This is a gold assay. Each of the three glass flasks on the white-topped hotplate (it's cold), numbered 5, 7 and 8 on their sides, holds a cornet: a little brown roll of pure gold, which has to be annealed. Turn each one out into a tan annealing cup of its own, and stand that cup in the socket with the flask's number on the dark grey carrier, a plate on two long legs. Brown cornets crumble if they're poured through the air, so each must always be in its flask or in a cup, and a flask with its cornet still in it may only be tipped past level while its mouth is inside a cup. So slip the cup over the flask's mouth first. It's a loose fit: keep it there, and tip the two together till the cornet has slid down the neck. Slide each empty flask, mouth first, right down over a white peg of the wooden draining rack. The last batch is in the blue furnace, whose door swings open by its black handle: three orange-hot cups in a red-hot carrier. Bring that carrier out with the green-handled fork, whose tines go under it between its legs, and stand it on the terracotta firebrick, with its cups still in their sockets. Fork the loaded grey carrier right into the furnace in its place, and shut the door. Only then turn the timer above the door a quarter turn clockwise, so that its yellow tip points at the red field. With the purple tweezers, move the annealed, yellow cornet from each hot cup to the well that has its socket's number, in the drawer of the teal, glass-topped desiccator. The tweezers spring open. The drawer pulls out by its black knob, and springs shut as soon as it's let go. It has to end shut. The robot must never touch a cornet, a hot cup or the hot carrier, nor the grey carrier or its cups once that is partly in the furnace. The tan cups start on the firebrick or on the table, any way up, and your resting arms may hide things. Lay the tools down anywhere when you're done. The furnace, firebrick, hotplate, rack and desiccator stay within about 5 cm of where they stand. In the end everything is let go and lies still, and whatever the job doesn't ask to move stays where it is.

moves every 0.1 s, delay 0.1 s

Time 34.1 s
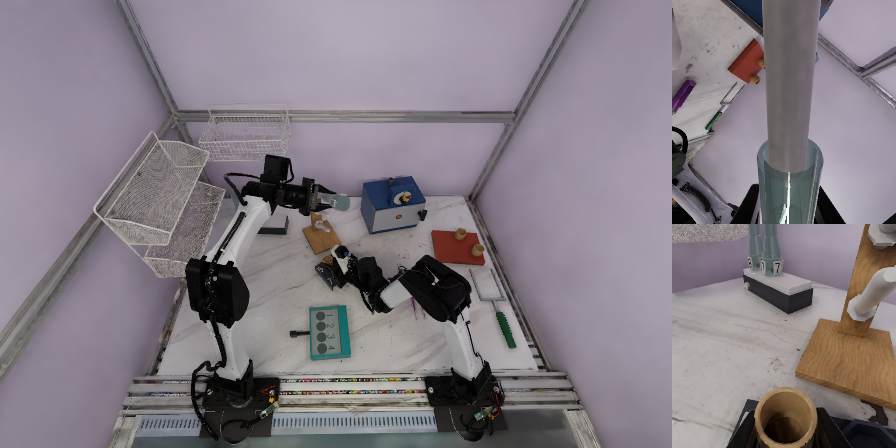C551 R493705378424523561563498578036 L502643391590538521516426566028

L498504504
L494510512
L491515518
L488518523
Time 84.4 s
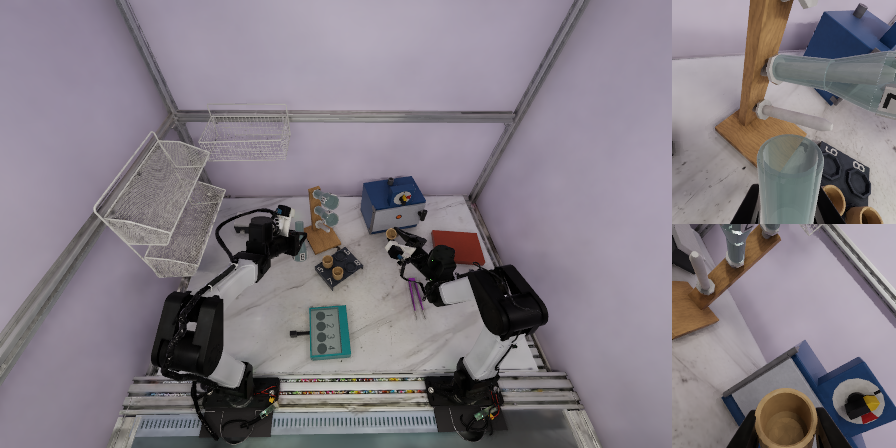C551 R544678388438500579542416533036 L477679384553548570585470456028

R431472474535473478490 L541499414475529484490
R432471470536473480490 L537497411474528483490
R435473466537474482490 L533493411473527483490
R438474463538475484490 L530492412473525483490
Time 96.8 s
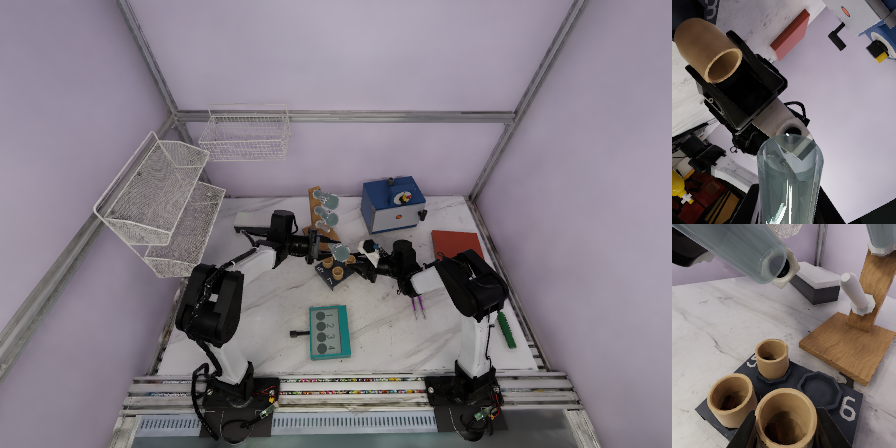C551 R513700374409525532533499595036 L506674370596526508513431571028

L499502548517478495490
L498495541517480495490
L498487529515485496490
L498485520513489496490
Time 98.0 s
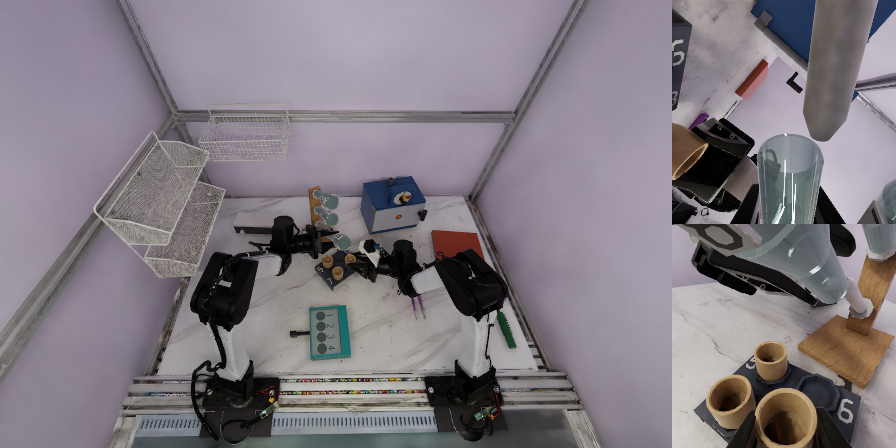C551 R513699374408524532532498595036 L505681386592520535493422563028

L501492501504500499490
L501495500
L501497499
L501498499
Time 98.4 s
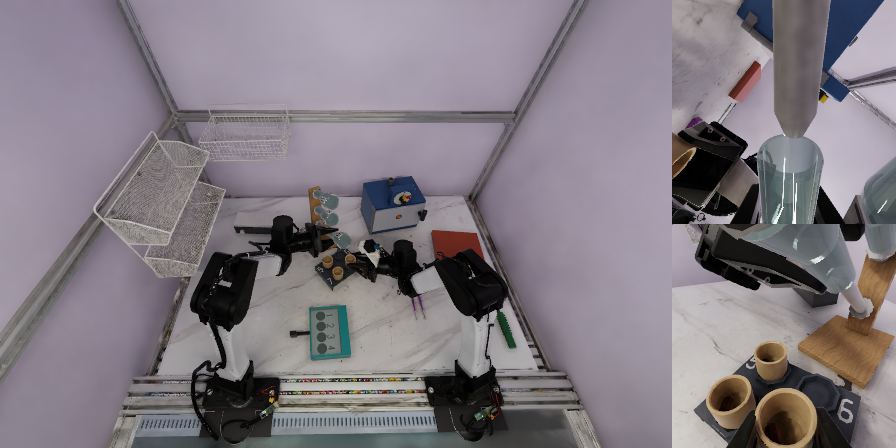C551 R513699374408524532532498595036 L504679387591518537492420560028

L501499499
L501499499
L501499499
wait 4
R500503500 L500500501
R501505500 L499502502
R502508500501500501490 L498504505500501499490
R502508501 L497506508
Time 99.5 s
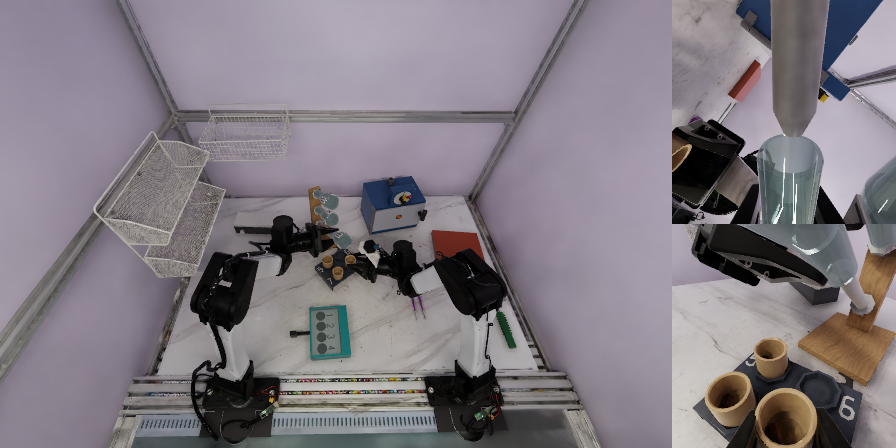C551 R513701374408524532532499595036 L505679386591518536492420559028

R501505500 L496506509
R500503499 L496505510
R499500498 L494502511
R500502498 L494502512
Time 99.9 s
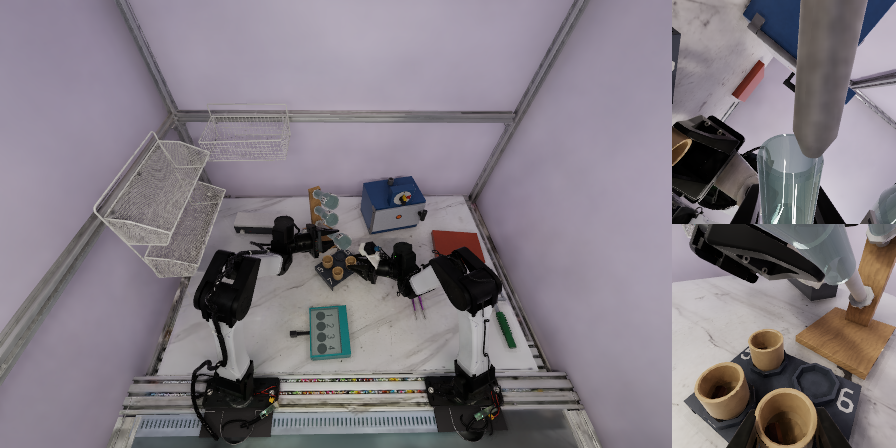C551 R514703375408524532533498594036 L505681387592518535492421561028

R500502498 L494502510
R500502497 L494503510
R500502498 L495504509
R500502497 L496503508
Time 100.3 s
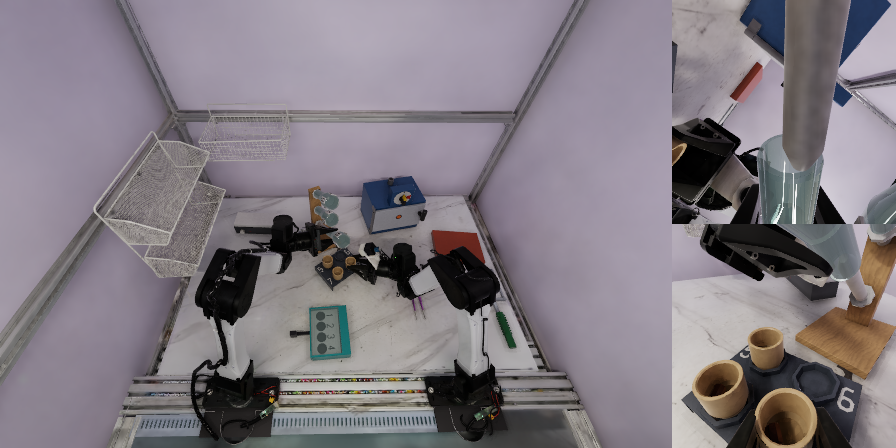C551 R513704375408523532533498595036 L504682389592517535492421560028

R500501497 L496503507
R500500497 L496503506
R500500497 L496503506
R500500497 L496503506
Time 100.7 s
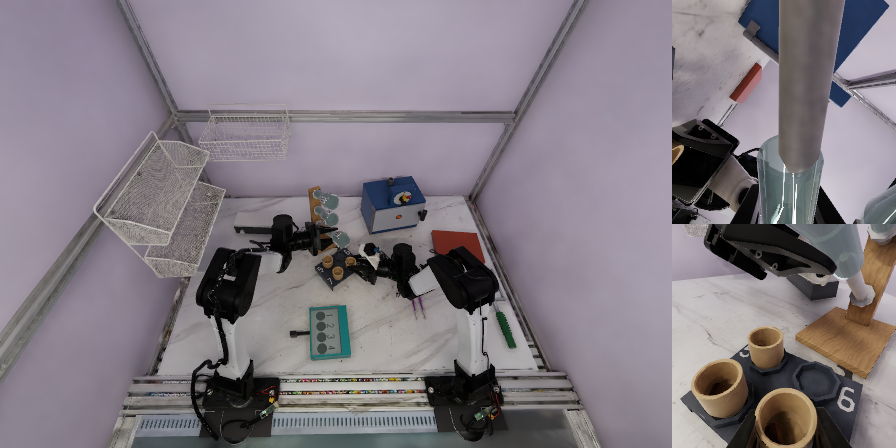C551 R513704375408523532533497595036 L504682389592517535492420560028

R500501497 L497503505
R500501497 L498502502
R500502498
hold
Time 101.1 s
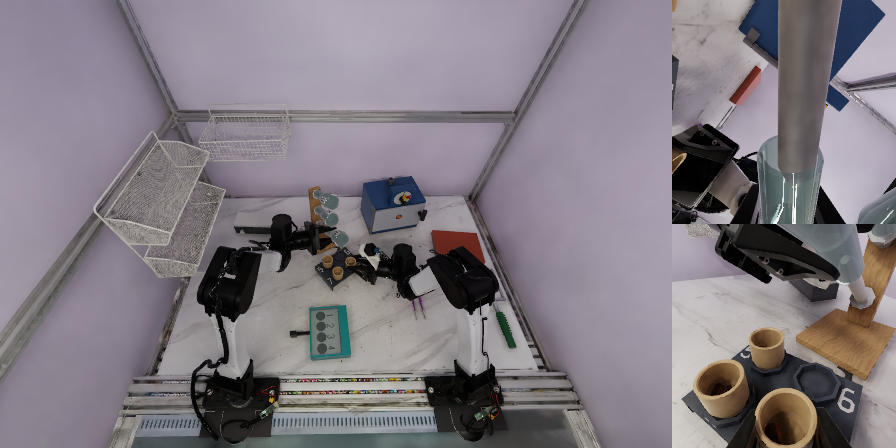C551 R513704375408522532532497595036 L503683391592517535491421560028

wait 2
L499501502
L498503505
L494509513
L491514518
L488517523
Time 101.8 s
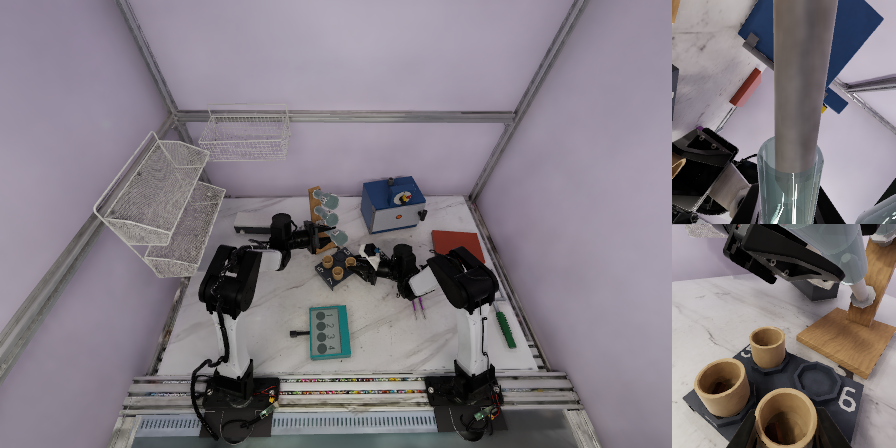C551 R513704375408523532532497595036 L502684392592517535492420560028

L488517521
L492511515
L495509511
L497507509501502501490
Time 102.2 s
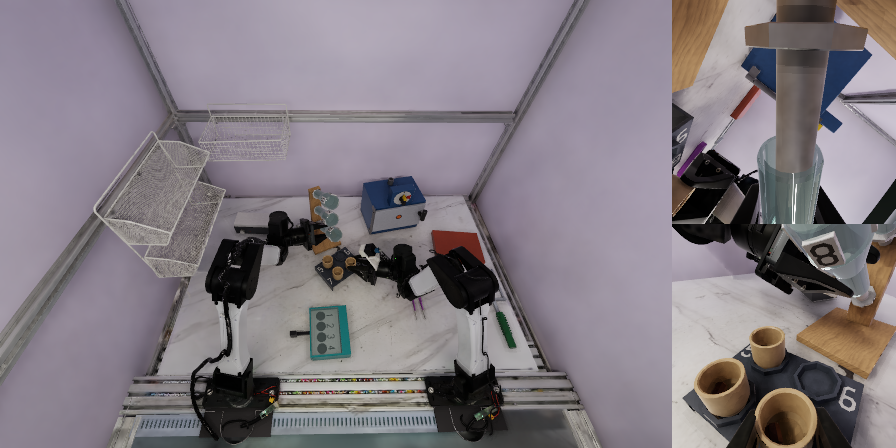C551 R513705375408523532532497595036 L498690400592517536491421560028

L497507510
L495509508
L495509507
L497507504
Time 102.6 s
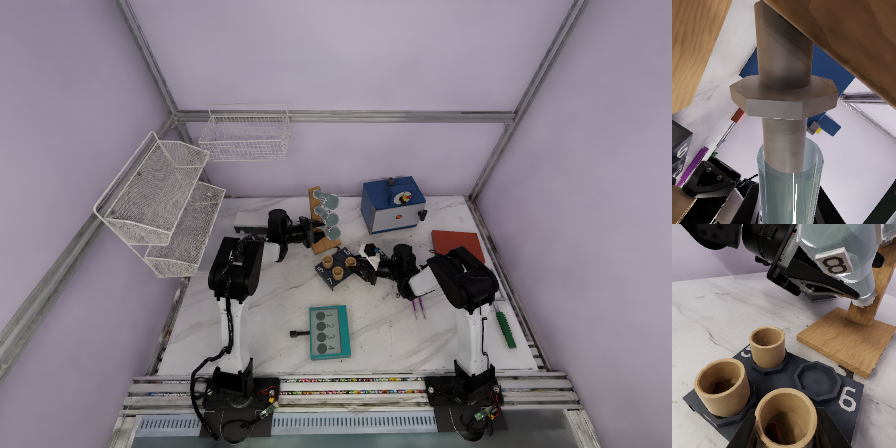C551 R513705375408523532532497595036 L497691404592516536492419558028

L498507504
L498508504
L497509506
L497508505
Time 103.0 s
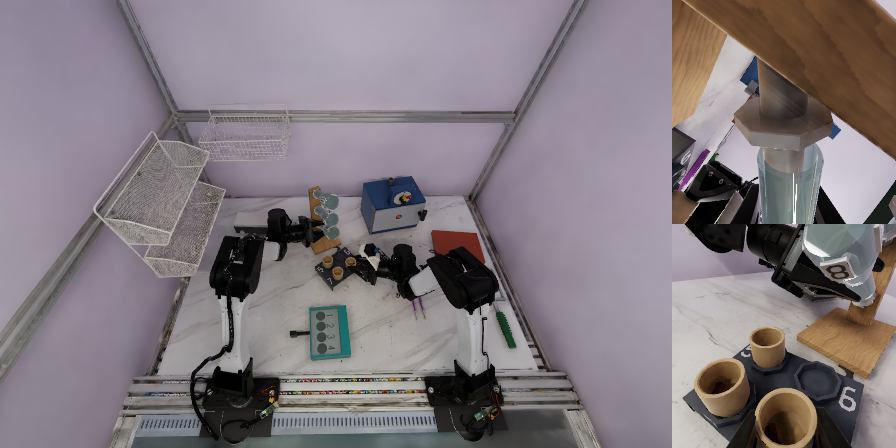C551 R513705375408523532532497595036 L496693405592516535492419558028

L498506503
L499505501
L500504500
L500504500
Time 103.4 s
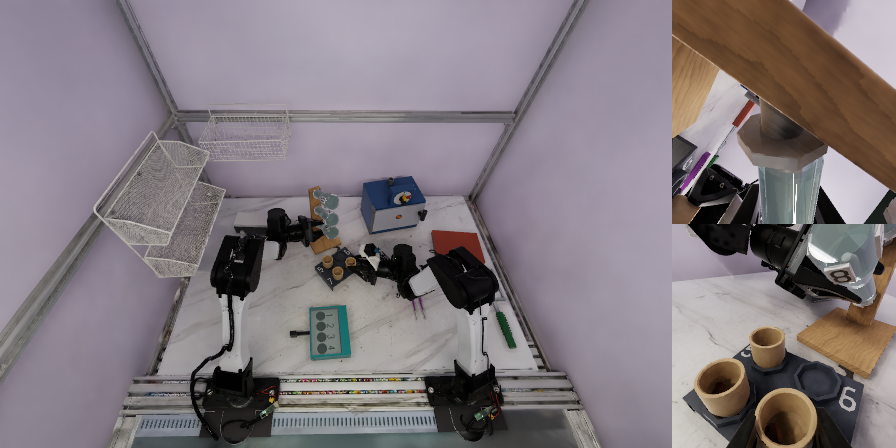C551 R513705375408523532532497595036 L495693406592516535492419558028

L500504500
L500504500
L500504499
L500503499
L500503499
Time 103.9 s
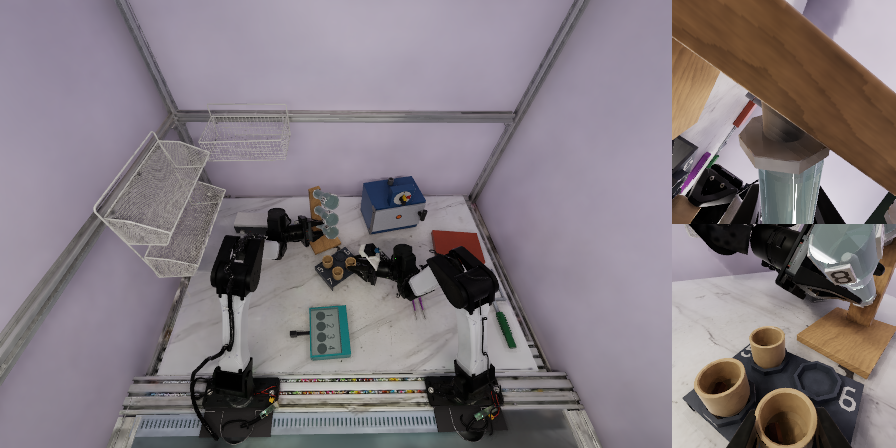C551 R513705375408523532532497595036 L495694406592517535492419559028

L499502499
hold
R501500500500500500514 L500501500500500500515
R500500500500500500512 L500501500500500500515
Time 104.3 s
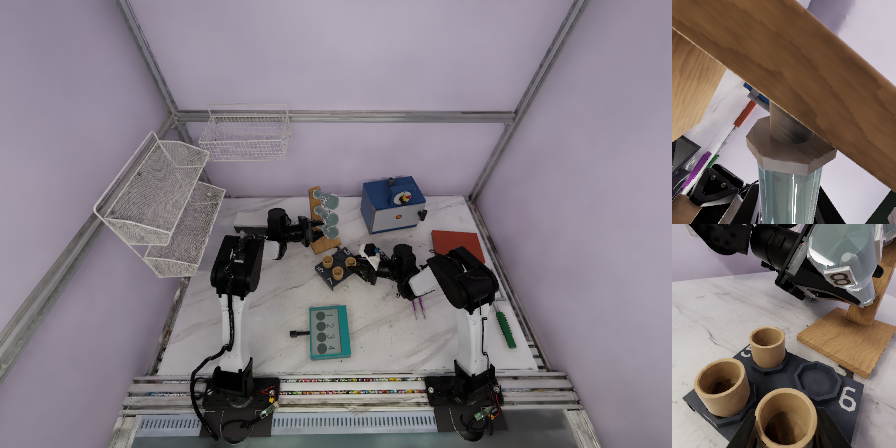C551 R513705375408523532532497595037 L495694406592517535492420559029

R500500499500500500508 L500501500500500500511
hold
hold
hold
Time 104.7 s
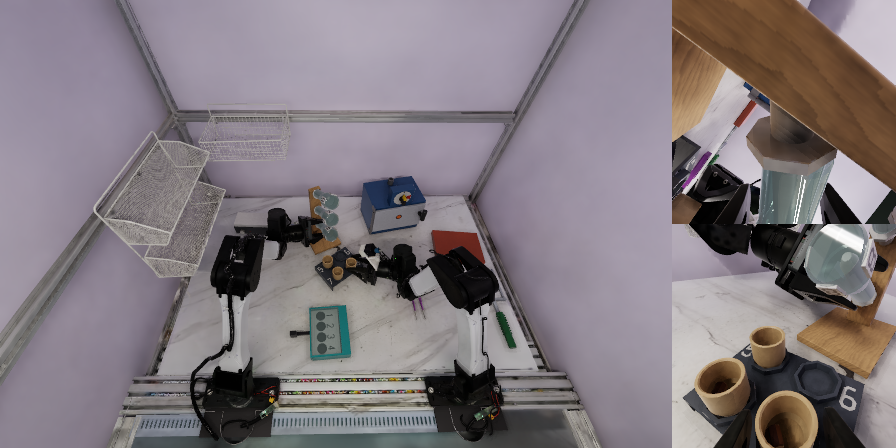C551 R514705375408523532532497595047 L495694406592517535493420560042

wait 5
R501494501 L497500499
R502489501 L494499498
R504477500 L487497496
R507465500 L481495493
R516459509499506499500 L478493487
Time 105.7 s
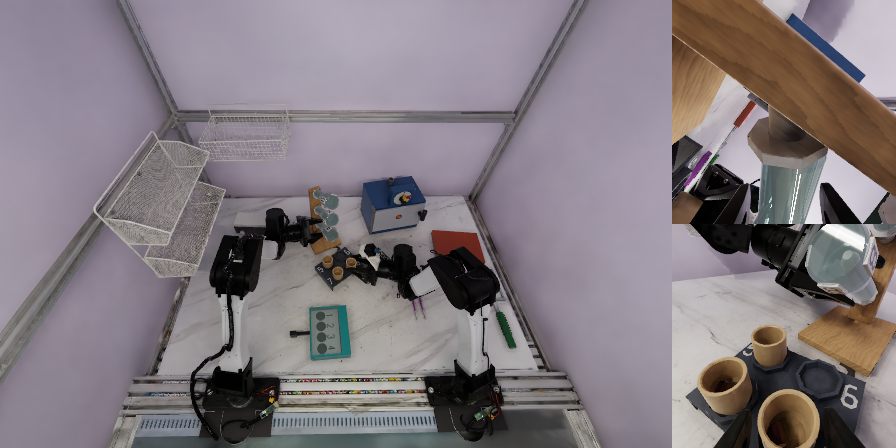C551 R514705374408523532532498595047 L494694407592517535492420559042

R525461518497512498500 L478489481
R539475530492521495500 L483479471
R550486540488529493500 L483474465
R559490544486534492500 L488471459503500502500
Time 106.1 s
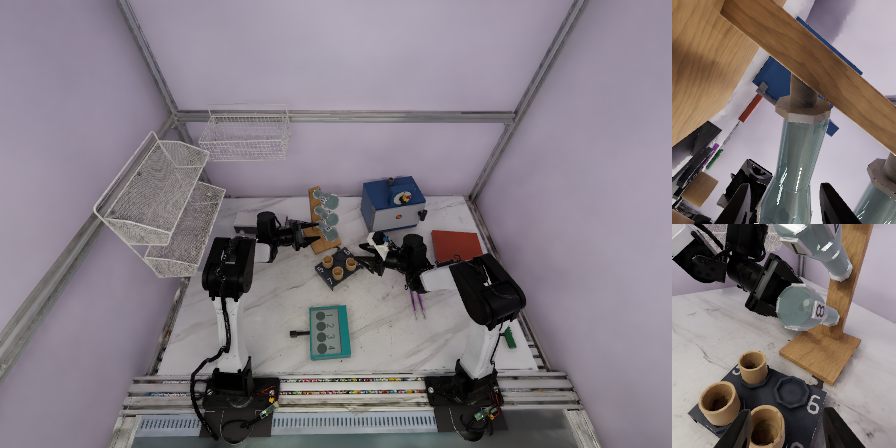C551 R521692379412524541542499591047 L486694401592518535492421561042

R564488544487537492500 L494471457505501503500
R569484539488538492500 L494475464511501507500
R573482534489538492500 L493481470515501511500
R577482526489538492500 L491486477520502516500
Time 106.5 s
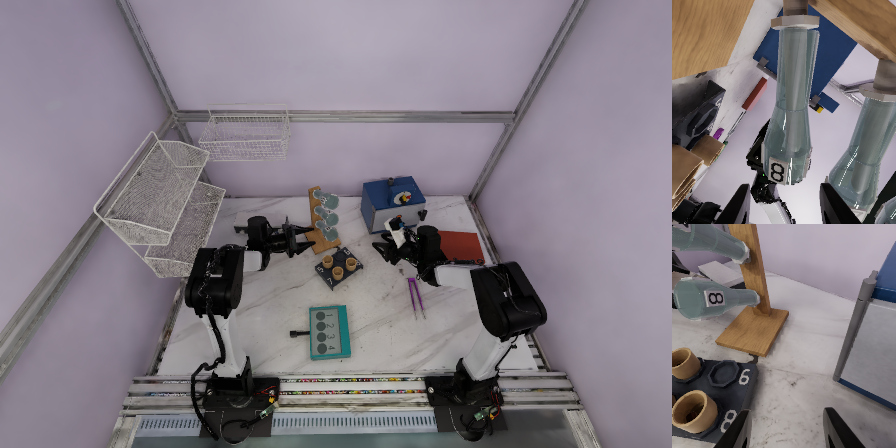C551 R540690391433537564570505571047 L484686390591518536495416555042

R580481520489538491500 L489491480523502520500
R578481515489537491500 L489494480525502523500
R576479513490536491500 L488497479525503525500
R565479521492532492500 L488499475525505526500
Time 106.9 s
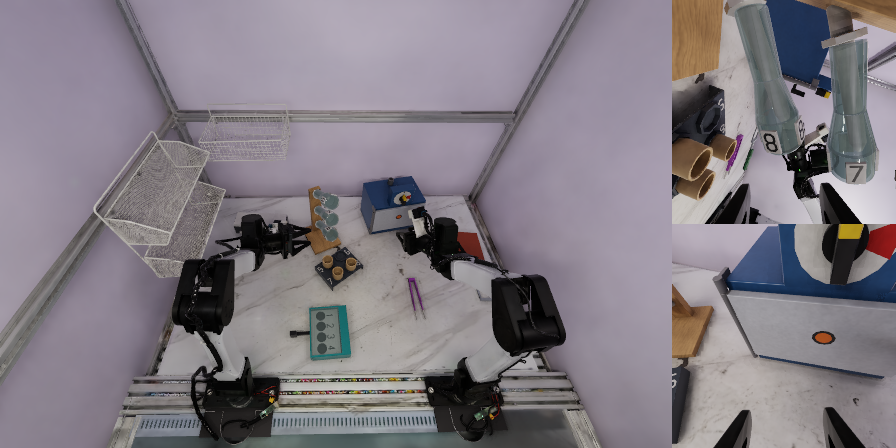C551 R562687398462549578591505542047 L481681386589524539512406532042

R557480528493528493500 L487501472525506527500
R544482530495522494500 L487502469524508527500
R535491527495517495500 L487502466524510528500
R524500514495512497500 L488503462523512528500
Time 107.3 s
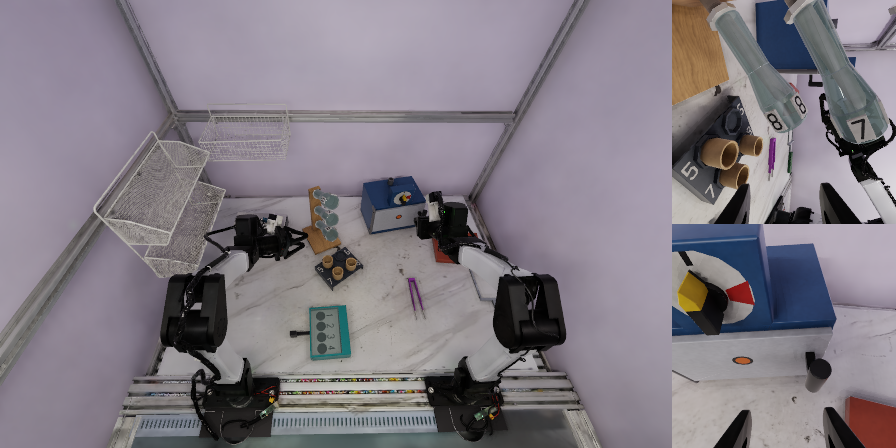C551 R576680407483554583598501520047 L478679380585533541532406508042

R516500506496508498500 L488503460523514528500
R511495502499505498500 L488502457523516528500
R509491503500504498500 L487503454522517527500
R508489505501504498500 L488503451521519527500
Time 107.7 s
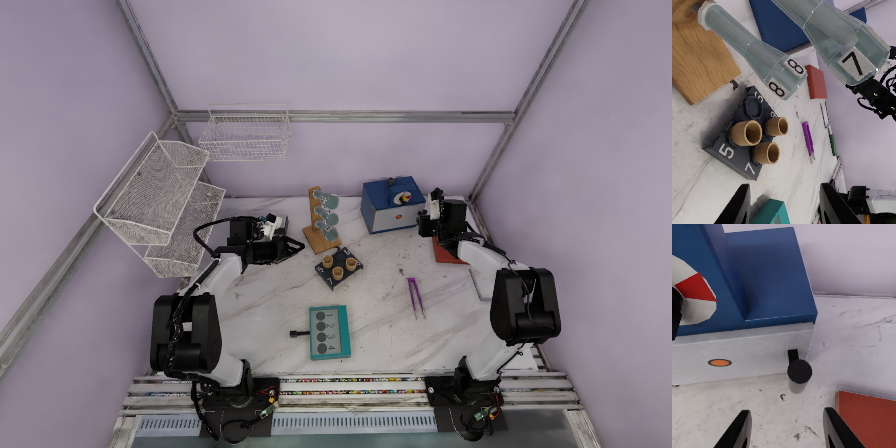C551 R579683409489559580599500514047 L475677370580545539556420477042

R508489505502503498500 L488503448521521526500
R507490504502503499500 L489504444520523526500
R505495502 L489504442519524525500
R503497501 L490507439517526524500
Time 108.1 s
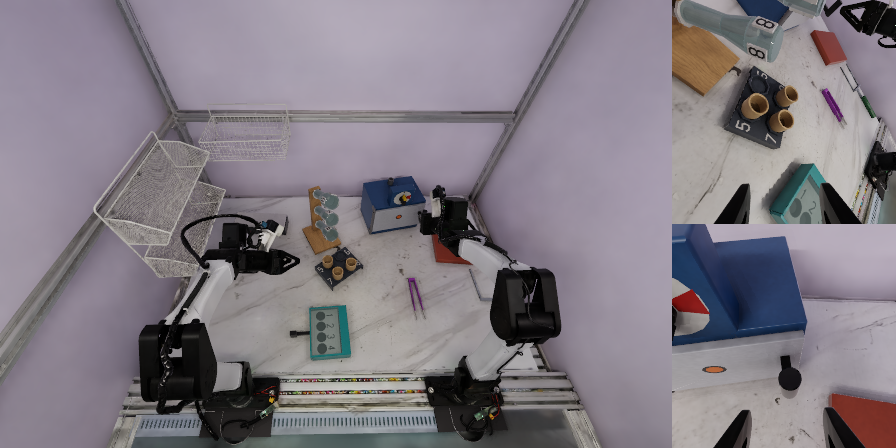C551 R581681410492558581599499511047 L472675358576554536565444448042

R500497501 L490510437516528524500
L490520437514529522500
L491528437513530521500
L491543438511530519500
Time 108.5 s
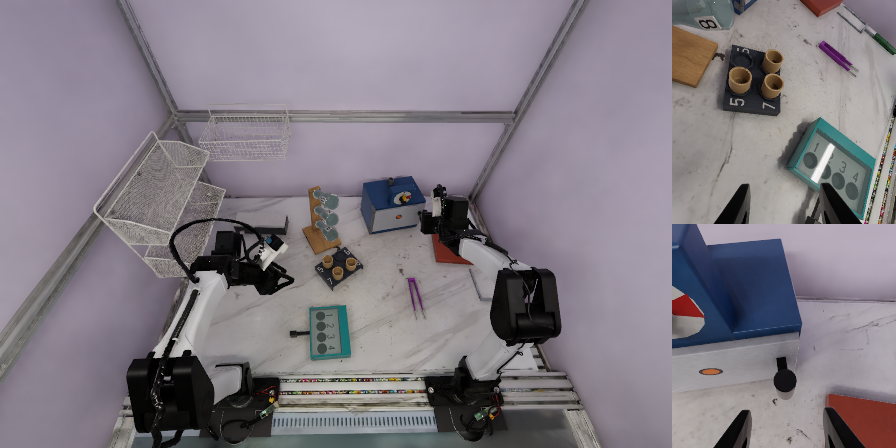C551 R582681410493558581599499510047 L470674345572562531559469425042

L492552440511531517500
L492560441511531515500
L492563443511532514500
L494554451510528512500
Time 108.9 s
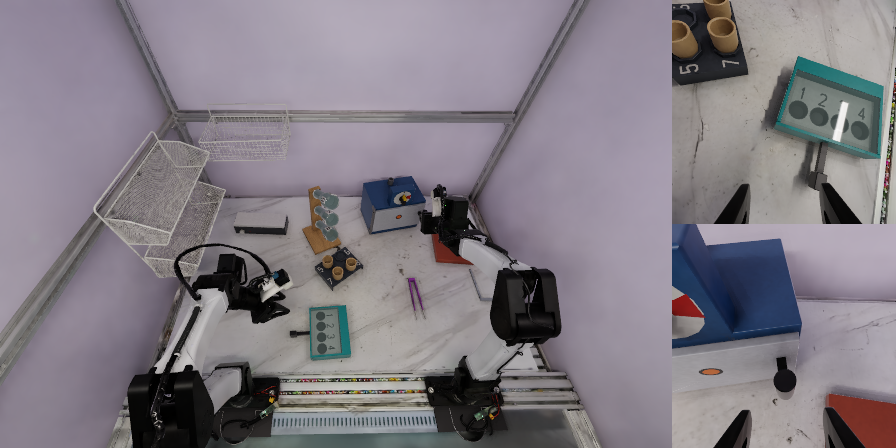C551 R582681410493558581599499510047 L468691327569570518535489407042

L495543461510524509500
L496524475507516506500
L497513483504510504500
L498506488501505502500
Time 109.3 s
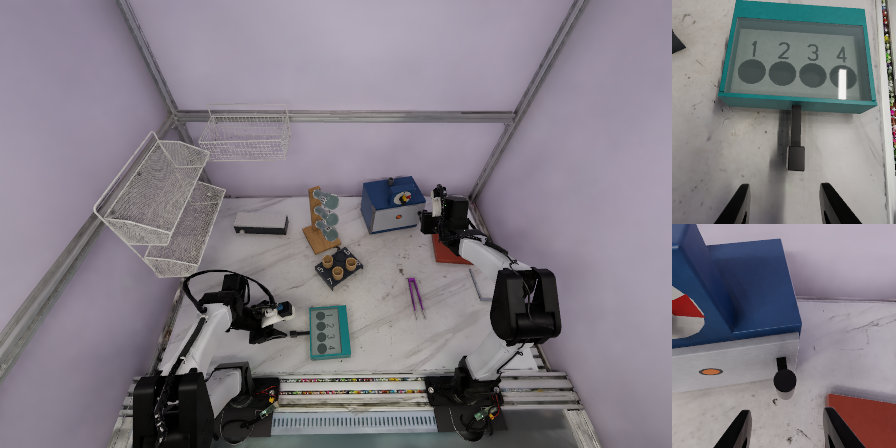C551 R582681410493558581599499510047 L467702318566574510514501401042

L499505488498502502500
L499505486496501501500
L499505485495501501500
L500505486495501501500
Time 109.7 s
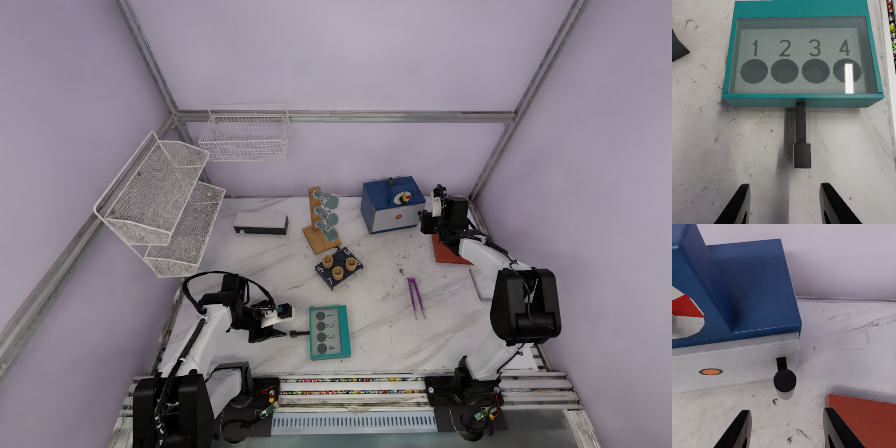C551 R582681410493558581599499510047 L466703319566574512511506401042

L500503489495500501500
L500502493496500500500
L500501496
L501501498
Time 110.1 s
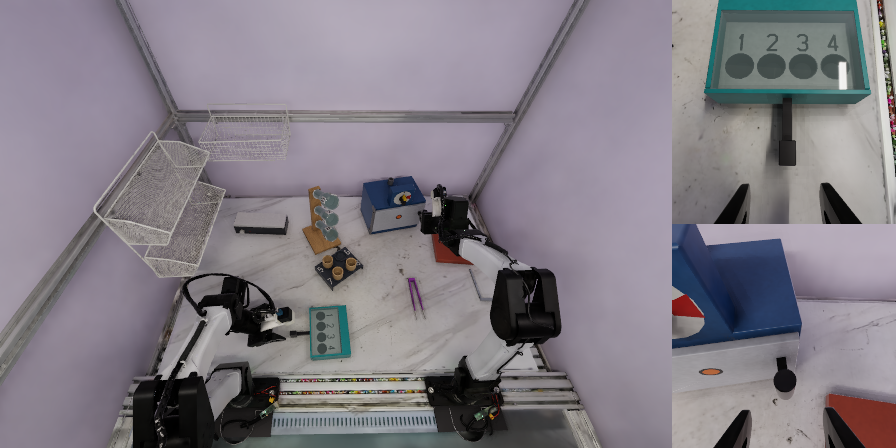C551 R582681410493558581599499510047 L466703316565575509511503401042

hold
hold
hold
hold
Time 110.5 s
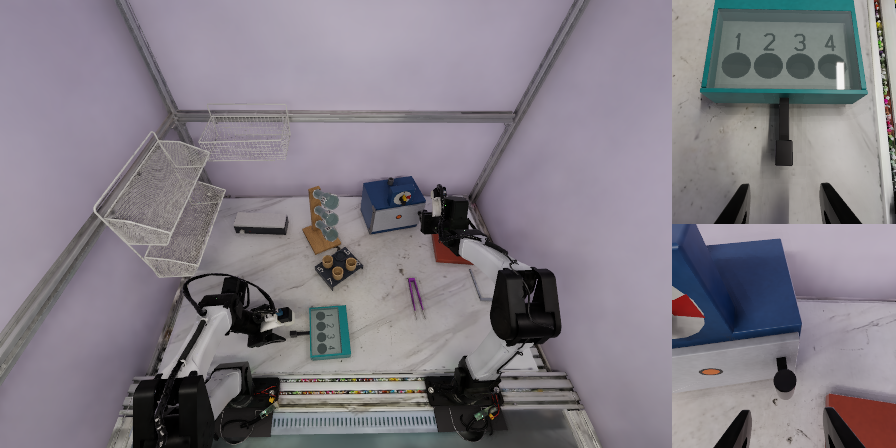C551 R582681410493558581599499510047 L466704315565575508511501401042

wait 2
R500501502
R500502504
R500506509
R499509513
R499511512
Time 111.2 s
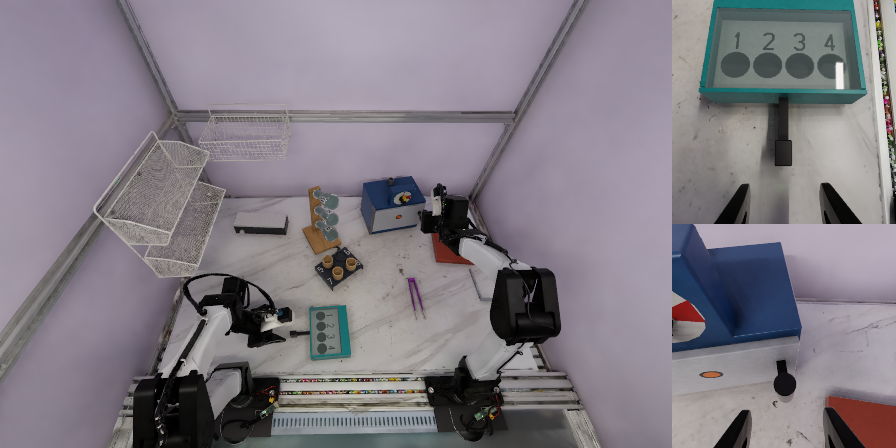C551 R582680411493558581599499510047 L466704315565575508511501401042

R499511512
R500508512
R500506513
R499506512
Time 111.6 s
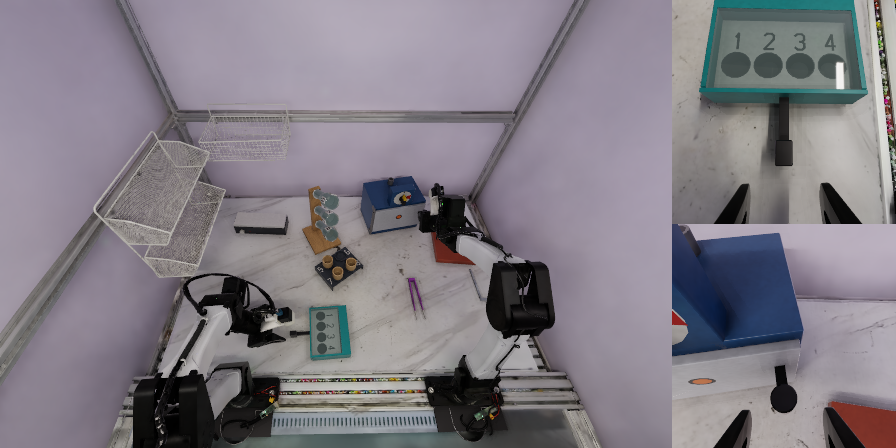C551 R582684414493559580599499510047 L466704316565575508511501401042

R499506510
R499506510
R499506511
R499506510
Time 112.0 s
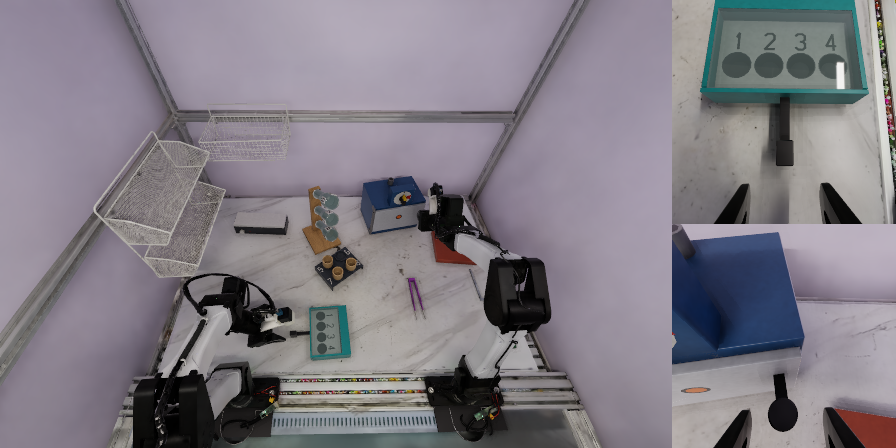C551 R581685416493559581600499510047 L466704316565575508511501401042

R500505508
R500503505
R500502504
R500502504
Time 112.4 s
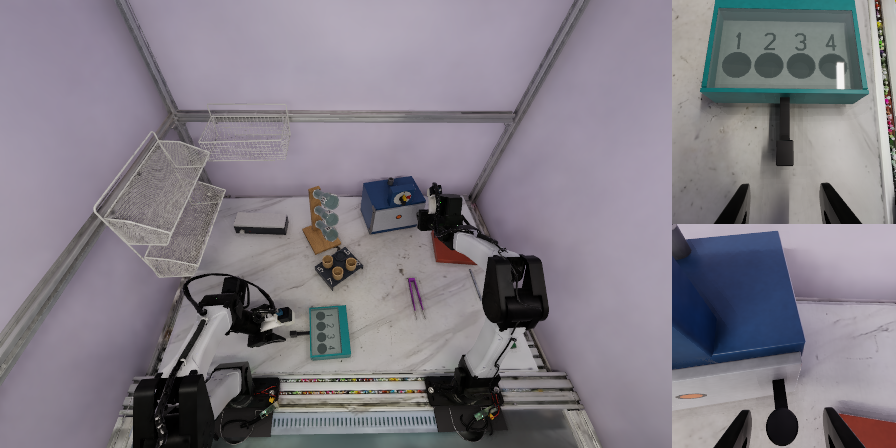C551 R581686417493559581600499510047 L466704316565575508511501401042

R500502504
R500502504
R500502502
hold
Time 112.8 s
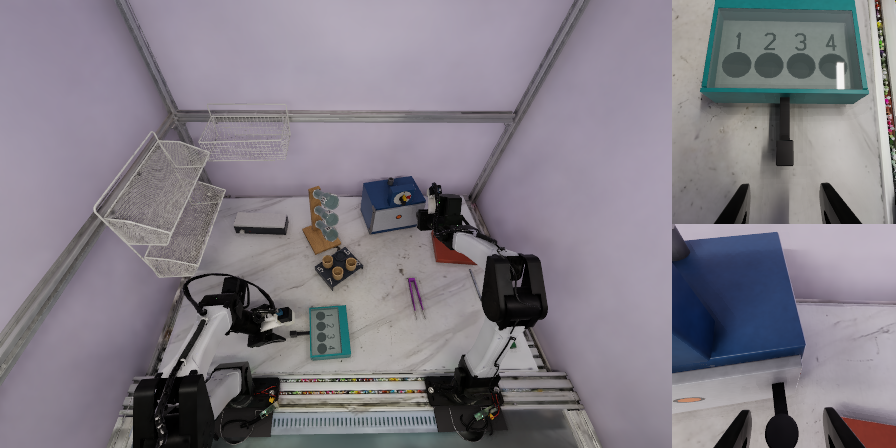C551 R581686418493558581600499510047 L466704316565575508511501401042

hold
hold
R500501500499500501495
R500501499499500500495
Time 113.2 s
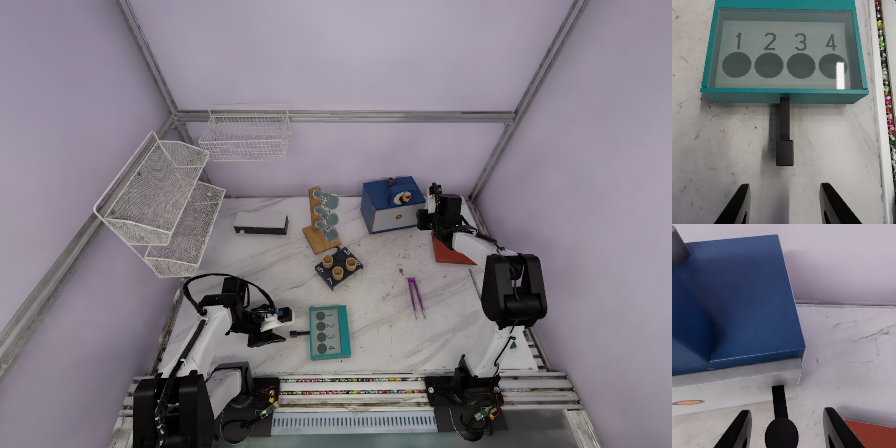C551 R581686419493558581600499510046 L466704316565575508511501401042

R500501499499500500494
R500501499499500500494
R500501499499500500494
R500501499499500500494
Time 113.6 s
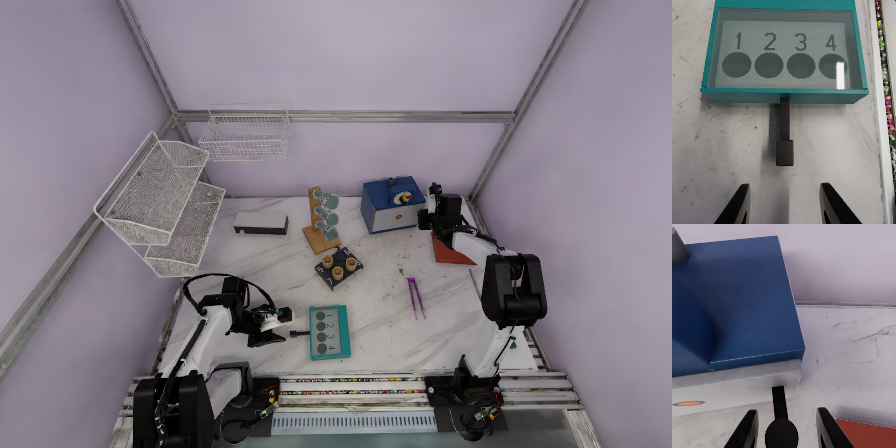C551 R581686419493558581600499510037 L466704316565575508511501401042

R500502499499500500494
R500502499499500500494
R500502499499500500494
R500502499499500500494
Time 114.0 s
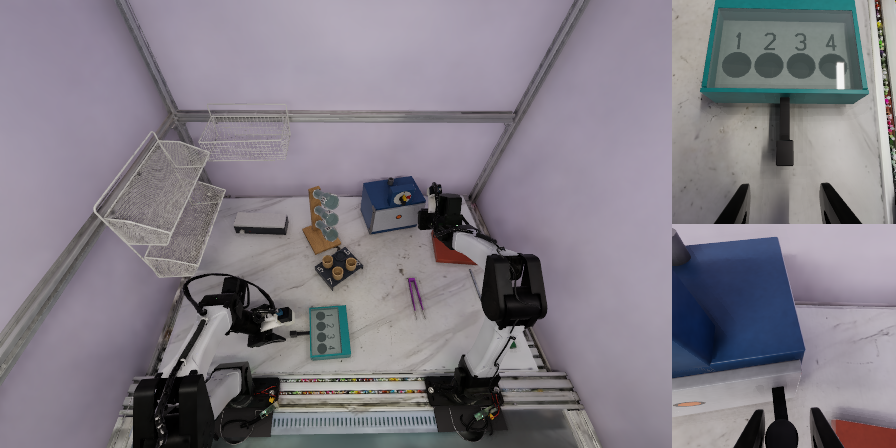C551 R581686419493557582600499510029 L466704316565575508511501401042

R500502499499500500494
R500501499499500500494
R500501500500500500494
R500501500500500500494
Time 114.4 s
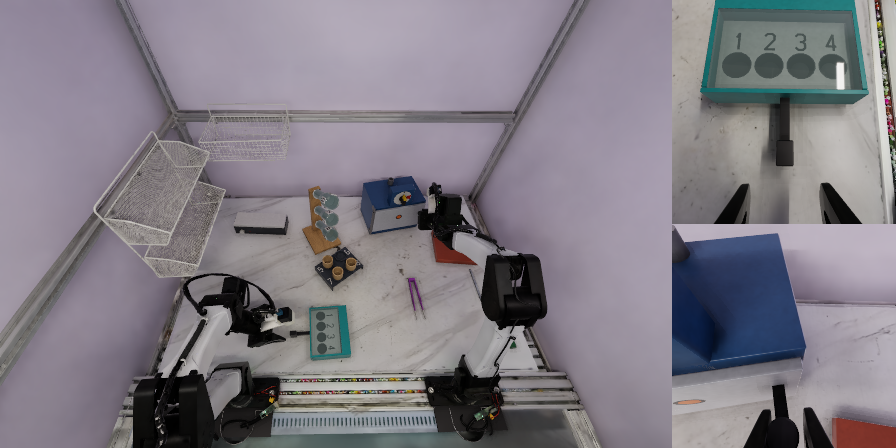C551 R581686418493558581600499510020 L466704316565575508511501401042

R500500500500500500494
R500500500500500500494
R500500500500500500495
R500500500500500500495
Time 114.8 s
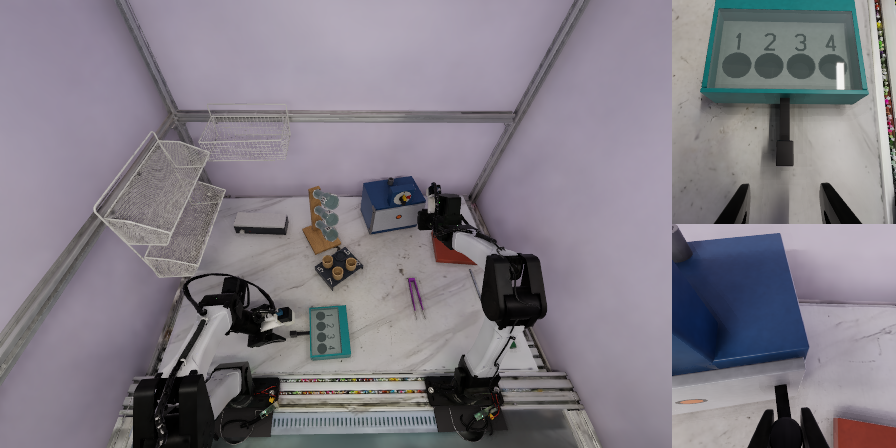C551 R581686418492558581599499510017 L466704316565575508511501401042

R500500500500500500507
hold
hold
hold
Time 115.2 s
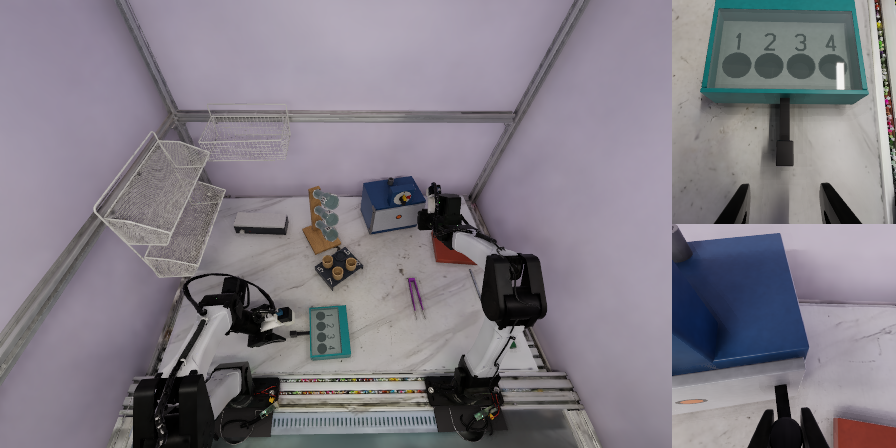C551 R581686418492558581599499510017 L466704316565575508511501401042

R502500495501502500500
R503499490501503500500
R502499482501505500500
R502500473501506500500
R501501465500507501500
R500501462499507501500
